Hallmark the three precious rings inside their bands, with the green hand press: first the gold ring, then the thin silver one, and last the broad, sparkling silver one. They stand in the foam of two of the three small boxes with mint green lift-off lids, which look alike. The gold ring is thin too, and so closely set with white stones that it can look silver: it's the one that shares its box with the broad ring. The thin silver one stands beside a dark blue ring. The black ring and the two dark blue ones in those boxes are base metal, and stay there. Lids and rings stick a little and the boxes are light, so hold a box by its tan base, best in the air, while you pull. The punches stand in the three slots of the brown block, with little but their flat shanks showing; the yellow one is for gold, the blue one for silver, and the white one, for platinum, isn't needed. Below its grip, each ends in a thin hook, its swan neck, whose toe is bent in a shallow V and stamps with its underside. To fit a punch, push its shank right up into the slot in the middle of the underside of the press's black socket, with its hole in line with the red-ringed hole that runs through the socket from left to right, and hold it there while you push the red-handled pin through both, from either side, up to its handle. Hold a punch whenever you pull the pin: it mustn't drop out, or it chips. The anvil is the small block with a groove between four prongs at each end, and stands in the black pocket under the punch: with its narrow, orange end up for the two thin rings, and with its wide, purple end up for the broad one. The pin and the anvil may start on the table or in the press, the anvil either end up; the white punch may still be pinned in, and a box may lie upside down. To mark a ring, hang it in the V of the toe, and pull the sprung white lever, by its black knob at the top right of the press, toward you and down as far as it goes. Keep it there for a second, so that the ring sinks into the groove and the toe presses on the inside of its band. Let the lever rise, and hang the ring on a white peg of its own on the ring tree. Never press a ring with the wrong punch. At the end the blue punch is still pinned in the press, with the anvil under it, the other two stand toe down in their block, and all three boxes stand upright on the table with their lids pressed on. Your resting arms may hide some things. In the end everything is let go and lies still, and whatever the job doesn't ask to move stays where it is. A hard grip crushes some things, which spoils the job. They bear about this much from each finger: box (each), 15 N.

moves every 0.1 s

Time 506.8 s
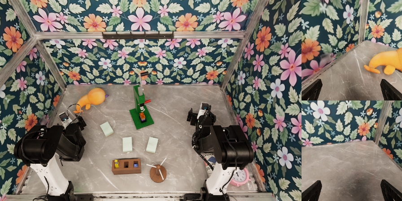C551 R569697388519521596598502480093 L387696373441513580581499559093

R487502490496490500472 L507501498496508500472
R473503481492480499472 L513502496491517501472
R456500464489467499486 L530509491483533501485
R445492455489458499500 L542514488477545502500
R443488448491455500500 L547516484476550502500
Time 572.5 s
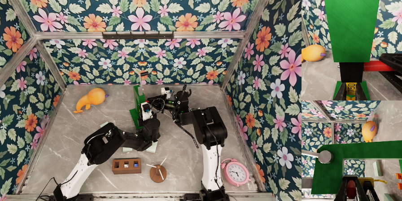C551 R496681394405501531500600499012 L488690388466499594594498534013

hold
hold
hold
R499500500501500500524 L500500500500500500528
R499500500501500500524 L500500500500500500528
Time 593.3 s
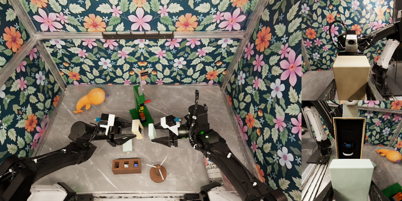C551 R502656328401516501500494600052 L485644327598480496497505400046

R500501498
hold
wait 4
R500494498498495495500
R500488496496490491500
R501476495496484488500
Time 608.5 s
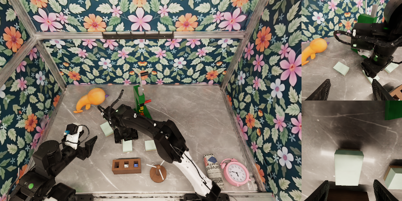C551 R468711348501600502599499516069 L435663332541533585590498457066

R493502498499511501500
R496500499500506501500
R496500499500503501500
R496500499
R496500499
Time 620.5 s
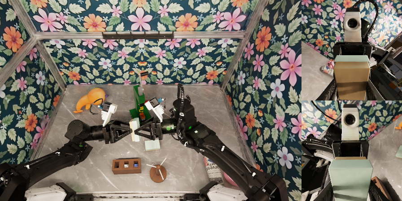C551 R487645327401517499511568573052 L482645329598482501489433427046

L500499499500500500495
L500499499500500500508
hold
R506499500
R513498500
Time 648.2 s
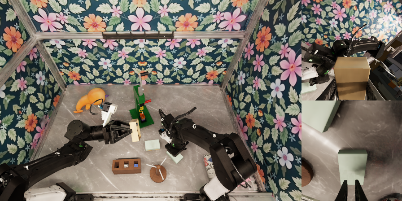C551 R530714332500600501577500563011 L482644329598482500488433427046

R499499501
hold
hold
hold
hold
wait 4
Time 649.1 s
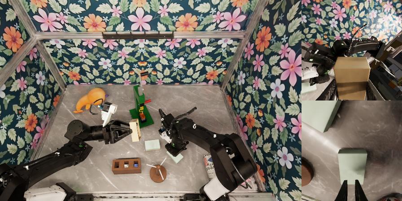C551 R530713333500600501577500563011 L482644329598482500488433427046

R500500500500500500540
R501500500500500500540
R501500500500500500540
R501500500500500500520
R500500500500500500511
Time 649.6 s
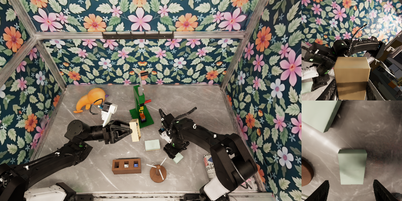C551 R530713333500600501577500563069 L482644329598482500488433427046

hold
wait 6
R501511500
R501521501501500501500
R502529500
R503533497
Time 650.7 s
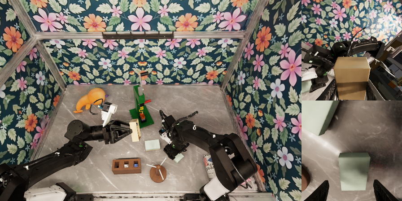C551 R530717333498600503578499563070 L482644329598482500488433427046

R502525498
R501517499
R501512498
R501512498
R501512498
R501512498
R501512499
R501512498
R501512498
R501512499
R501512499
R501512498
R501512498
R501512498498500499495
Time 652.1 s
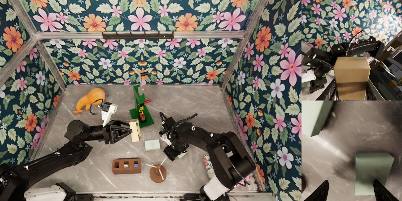C551 R530719333499600503578499563069 L482644329598482500488433427046

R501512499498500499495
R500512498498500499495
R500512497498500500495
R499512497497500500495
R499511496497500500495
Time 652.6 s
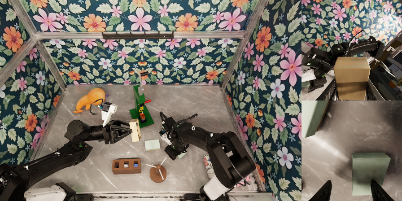C551 R531719334500600505578497563060 L482644329598482500488433427046

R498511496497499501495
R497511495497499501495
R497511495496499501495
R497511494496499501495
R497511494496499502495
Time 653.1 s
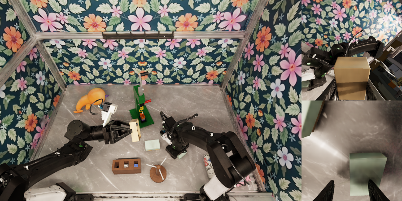C551 R532719334501600505578496562053 L482644329598482500488433427046

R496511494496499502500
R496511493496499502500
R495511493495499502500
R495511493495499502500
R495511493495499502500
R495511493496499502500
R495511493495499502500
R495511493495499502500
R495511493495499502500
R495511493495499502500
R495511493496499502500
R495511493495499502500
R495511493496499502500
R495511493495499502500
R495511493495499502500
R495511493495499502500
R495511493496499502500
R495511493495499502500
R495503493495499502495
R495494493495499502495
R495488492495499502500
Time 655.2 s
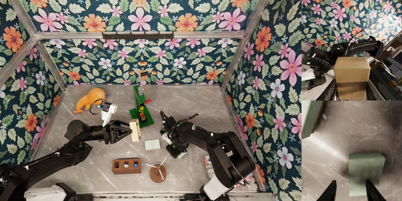C551 R532719334500600505579497562046 L482644329598482500488433427046

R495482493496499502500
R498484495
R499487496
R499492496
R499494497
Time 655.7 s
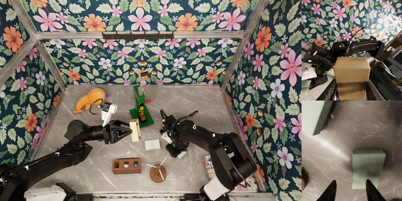C551 R531716334499600503579499562046 L482644329598482500488433427046

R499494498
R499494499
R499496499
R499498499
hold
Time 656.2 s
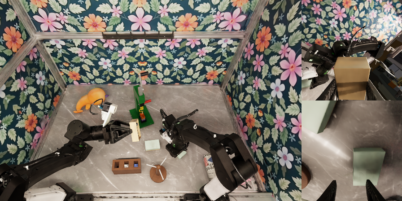C551 R531715333499600502578500562046 L482644329598482500488433427046

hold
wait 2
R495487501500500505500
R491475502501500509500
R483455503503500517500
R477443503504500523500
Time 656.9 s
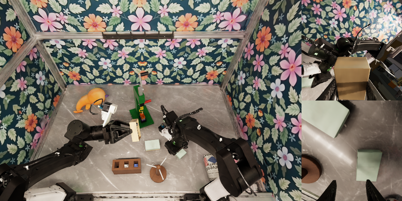C551 R527706334488599505577506563046 L482644329598482500488433427046

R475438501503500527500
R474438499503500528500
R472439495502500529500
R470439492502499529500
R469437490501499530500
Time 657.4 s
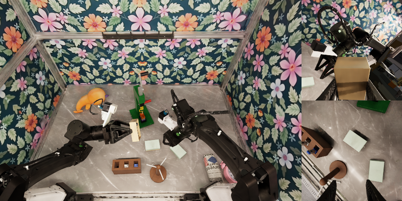C551 R518680334455588514571526565046 L482644329598482500488433427046

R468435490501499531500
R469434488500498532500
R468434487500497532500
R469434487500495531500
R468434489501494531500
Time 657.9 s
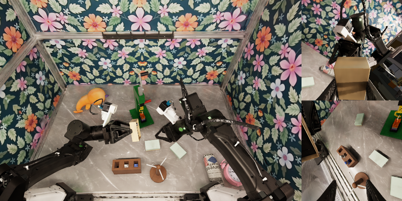C551 R509658330428568514557546568046 L482644329598482500488433427046

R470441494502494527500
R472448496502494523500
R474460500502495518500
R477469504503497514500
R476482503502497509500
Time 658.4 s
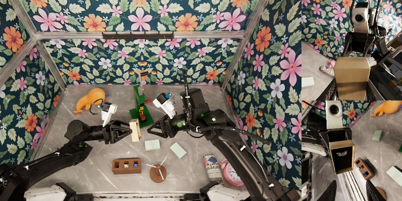C551 R500641326413548510540557572046 L482644329598482500488433427046

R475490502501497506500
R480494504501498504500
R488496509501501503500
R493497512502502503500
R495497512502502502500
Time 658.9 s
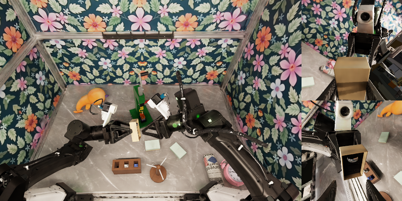C551 R495640324411546506535559573046 L482644329598482500488433427046

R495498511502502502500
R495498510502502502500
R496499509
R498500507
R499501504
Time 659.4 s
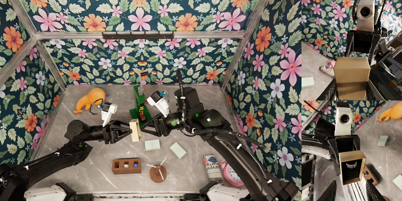C551 R494638327410544509535558574046 L482644329598482500488433427046

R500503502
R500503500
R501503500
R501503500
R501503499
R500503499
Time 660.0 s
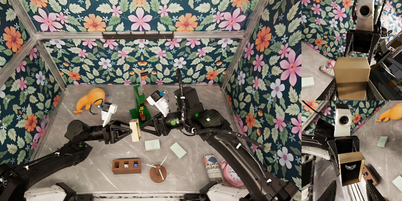C551 R494638327410543509535558574046 L482644329598482500488433427046

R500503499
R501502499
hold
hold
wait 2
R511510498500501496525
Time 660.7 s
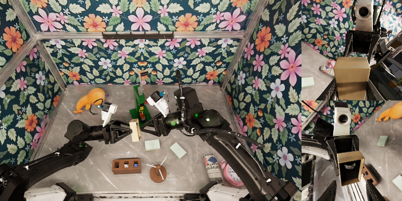C551 R494639327411544509536558573051 L482644329598482500488433427046

R522520498500503492525
R534537500500505484513
R542547502501507479500
R540555505501506475500
R536560507500506473500
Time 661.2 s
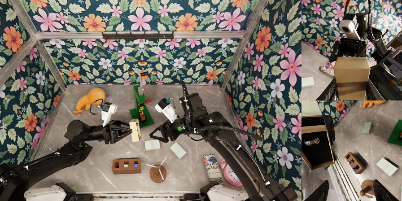C551 R506654329422561515553550569070 L482644329598482500488433427046

R532562509499504472500
R531564512498503471500
R532565515497503470500
R533564515497502470500
R535561514498502470500
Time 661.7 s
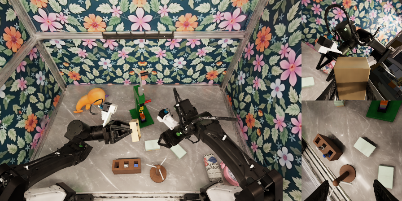C551 R516679333449585513569532565070 L482644329598482500488433427046

R537559514497501470500
R539557515497501471500
R540556517497501472500
R538555513497501473500
R535553510496500475500
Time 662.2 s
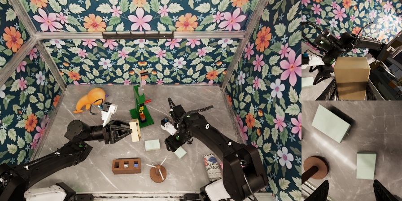C551 R528702337482598506578511562070 L482644329598482500488433427046

R528544506496499479500
R522535504495499483500
R515520503498499489500
R510509502499500494500
R507502500500500497500
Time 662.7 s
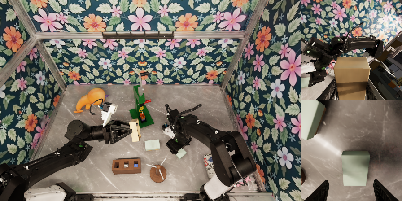C551 R533713338497600502578501562070 L482644329598482500488433427046

R505501498
R505501497498499498500
R505501496498499498500
R504501496498500498500
R503501497
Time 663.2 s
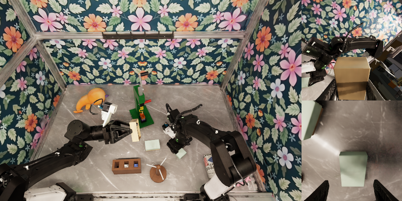C551 R534713339497600503578500563070 L482644329598482500488433427046

R502501497
R501500497
R501500498
hold
hold
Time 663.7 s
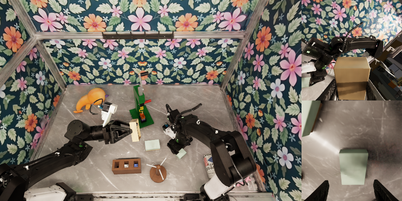C551 R535713338498600502578500563070 L482644329598482500488433427046

hold
hold
R500510502
R502520504
R502527503
R501528503
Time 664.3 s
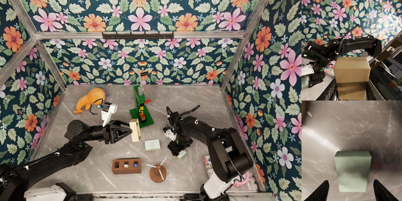C551 R536718337499600499579501562070 L482644329598482500488433427046

R498517505503499501500
R497508507504499501500
R497502508504499502500
R498501505503499501500
R498501503
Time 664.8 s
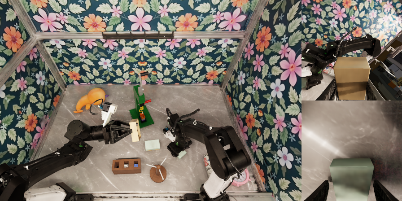C551 R536722338499600501579500562070 L482644329598482500488433427046

hold
hold
hold
hold
hold
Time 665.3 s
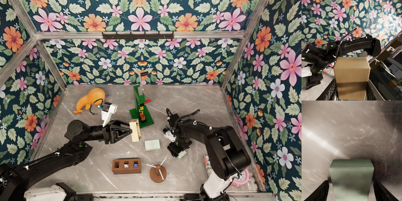C551 R536723338499600501578500562070 L482644329598482500488433427046

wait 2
R501499499500500500495
R501499499500500500495
R500499500500500500495
R500499500500500500495
R500499501500500500495
